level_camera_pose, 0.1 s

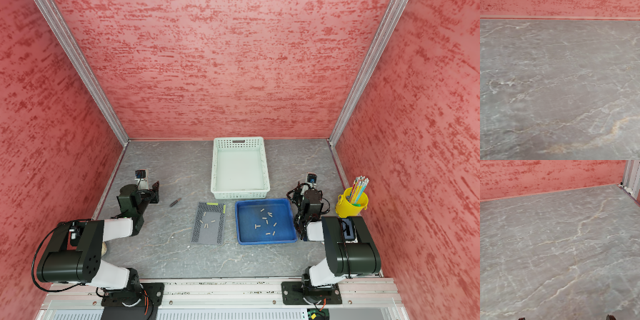R 273 786 517, 17 27 95, 98 1 -18, 46. L -376 788 522, -2 37 93, 100 2 1, 48. Camera 888, 0 77 64, 100 0 0
R568697379517527595598501482046 L406697380498537593600502501048

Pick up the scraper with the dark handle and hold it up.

R560698381508544590600495494019 L411700381509553585599507485037
